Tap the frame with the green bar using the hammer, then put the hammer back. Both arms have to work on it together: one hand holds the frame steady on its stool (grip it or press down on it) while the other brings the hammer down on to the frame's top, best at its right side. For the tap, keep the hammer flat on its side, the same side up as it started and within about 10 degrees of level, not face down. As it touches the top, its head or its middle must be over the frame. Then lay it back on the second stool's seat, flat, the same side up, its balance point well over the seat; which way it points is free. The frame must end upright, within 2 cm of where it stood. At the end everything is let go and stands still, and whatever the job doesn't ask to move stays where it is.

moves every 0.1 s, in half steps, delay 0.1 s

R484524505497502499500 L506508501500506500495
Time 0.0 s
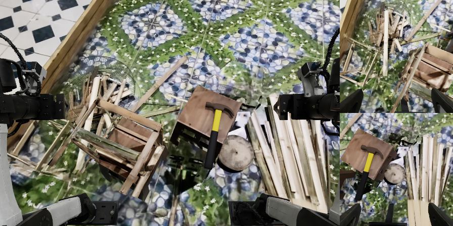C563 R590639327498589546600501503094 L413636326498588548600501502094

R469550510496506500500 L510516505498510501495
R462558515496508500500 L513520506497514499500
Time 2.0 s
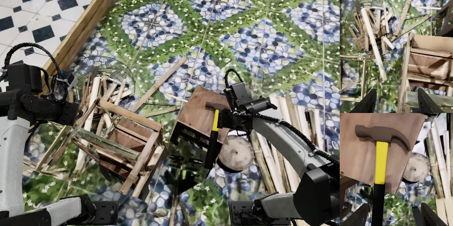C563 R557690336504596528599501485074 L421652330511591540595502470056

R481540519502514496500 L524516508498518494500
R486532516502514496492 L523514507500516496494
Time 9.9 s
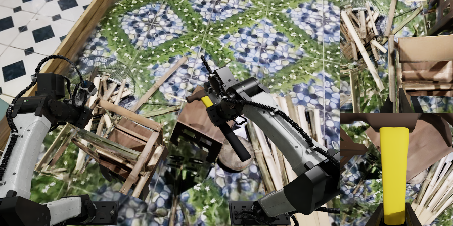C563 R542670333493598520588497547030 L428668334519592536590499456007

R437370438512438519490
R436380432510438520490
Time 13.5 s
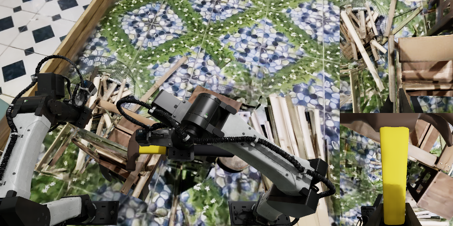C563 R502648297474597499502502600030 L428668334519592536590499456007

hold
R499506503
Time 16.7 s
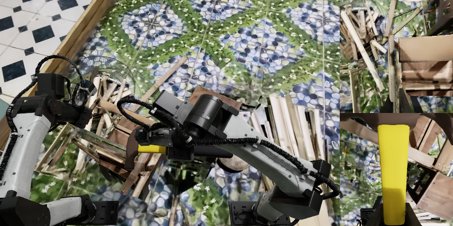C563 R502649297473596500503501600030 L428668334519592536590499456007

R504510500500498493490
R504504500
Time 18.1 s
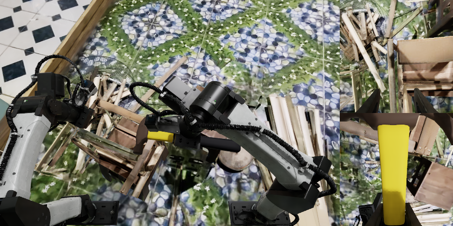C563 R509648307477597503516501599030 L428668335518591536589500454047

R555504572499530498490 L498492494
R553510573499530498490 L499482491
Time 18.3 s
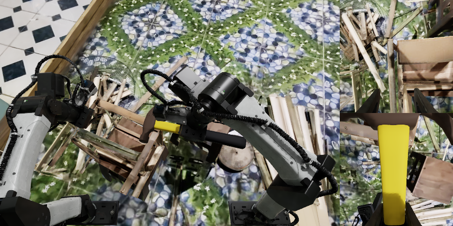C563 R513648312477597505524500597030 L428668335518591536589500454047

R552512574497530499490 L501474490
R553518576499532498490 L497468481493498497500
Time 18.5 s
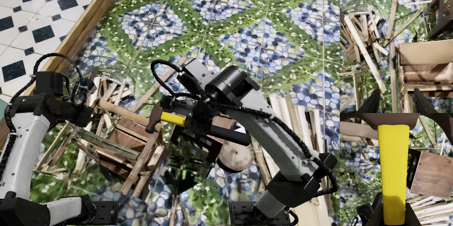C563 R518648318478597507532501595030 L428666336518591538589501454047

R551520577500532500490 L496464474492498498500
R548522576500532500490 L492464469491498496500
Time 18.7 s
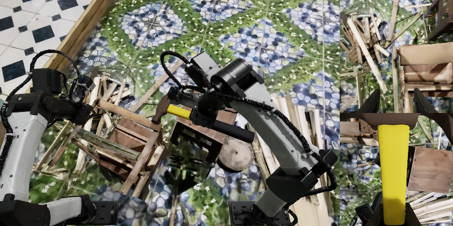C563 R522649323479598508539501592030 L428662336518590540589502454047

R545530578501532502490 L482464469489498498500
R544540581502534503490 L471466469488498496500
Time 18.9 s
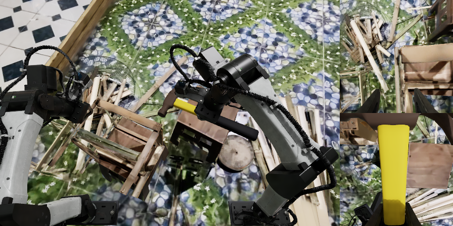C563 R527651328481598508545501589030 L427657336517590541590503455047

R542544582504534502490 L467468471488500496500
R542558578502536503490 L466480476485504495500
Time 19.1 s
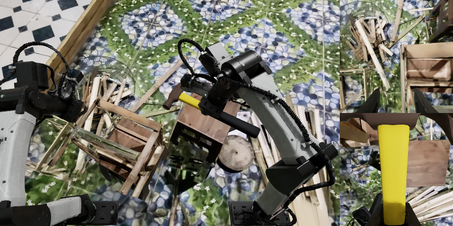C563 R530652333481598511552501585030 L423652335516589543590504458047

R540568574501536502490 L468492480483506492500
R538572571501536502490 L469498484483508492500
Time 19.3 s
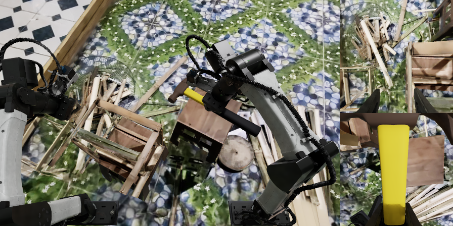C563 R534656338482598512558501581030 L419648335514589543591505459047

R534578568501538502490 L480502484485508491500
R533582567504538502490 L491504486486508490500
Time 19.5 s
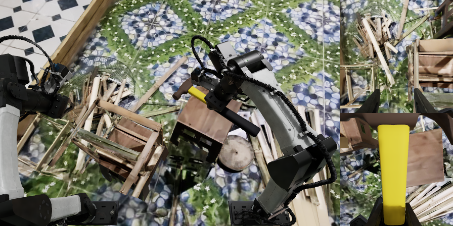C563 R537661342483598512564501576030 L415647335514590542591505459047

R531584563504538502490 L500506486486508490500
R530588559506540501490 L504510488486506490500
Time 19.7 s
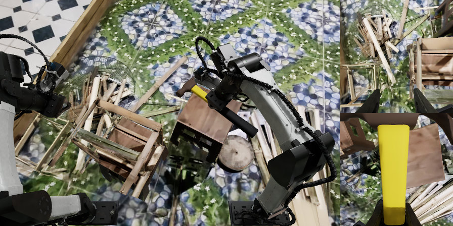C563 R539667345484598513570502571030 L414646335514590541591505458047

R526590557507540503490 L509514487489504490500
R526590552507540503490 L510518486489504490500
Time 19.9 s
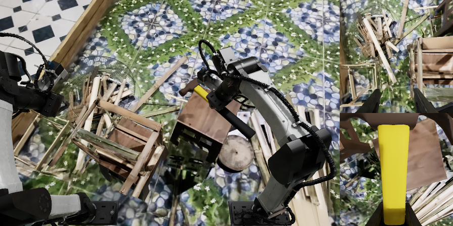C563 R541673348486598514576502566030 L413645335515590541590505457047

R524592549507542503490 L510518486489504490500
R522594545508542502490 L510518486489504490500
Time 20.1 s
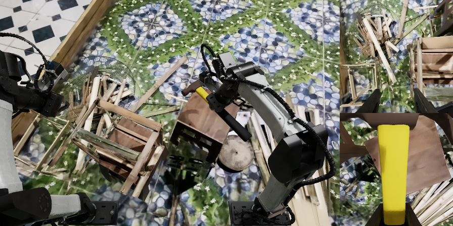C563 R543680350487598514580502559030 L413645335515590541590505457047

R520594542508542502490 L509518487489502490500
R519598538508542502490 L508518490490502492500
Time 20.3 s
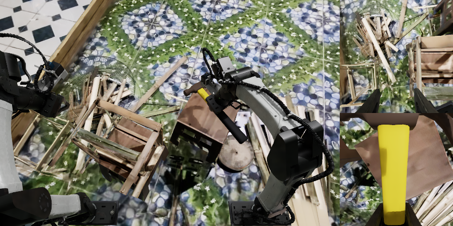C563 R543687351488598515585502553030 L414645334516590540590504456047

R518598536508542502490 L506514494493502493500
R520590535510542501490 L505512497495502496500
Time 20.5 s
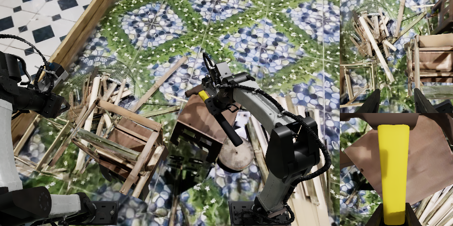C563 R544694352490598516589502546030 L414646334518591538590501456047

R519566530509534499490 L502508496
R517556527510528501490 L502506499
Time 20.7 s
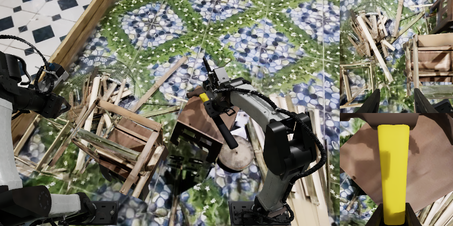C563 R544701353491598516592502539030 L414646334519591537590500455047

R515548524510520501490 L502506499
R516550518507518500490 L502506499
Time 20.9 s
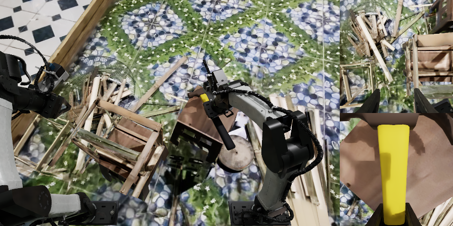C563 R544704354492598518594501535030 L414646333519591537589499455047

R517550513504516500490 L502504499
R518546510503514498490 L500502500
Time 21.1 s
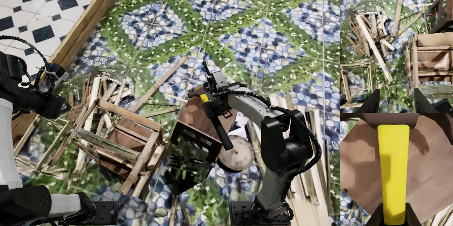C563 R544707355492598519594502533030 L414647333519591536589499455047

R520538509505512497490
R518534510505512497490
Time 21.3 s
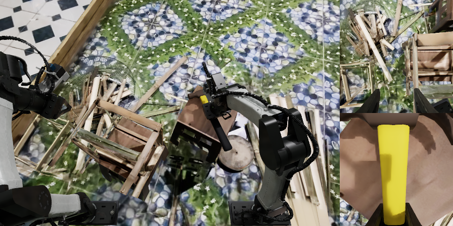C563 R544709355492598519595502532030 L414647333519591536589499455047

R518534510506512498490
R519536507503512498490
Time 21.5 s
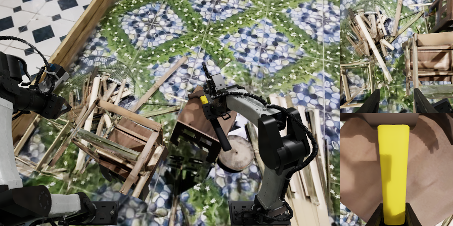C563 R544711356492598520595501532030 L414647333519591536589499455047

R519536504503512498490
R519530504503512498490
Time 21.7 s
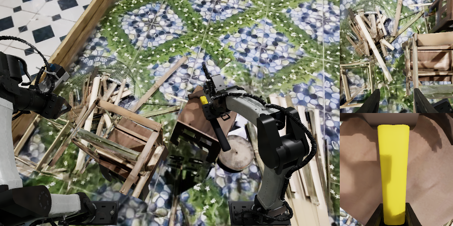C563 R544712356492598520595501531030 L414647333519591536589499455047

R519522504503510498490
R519518504503510498490
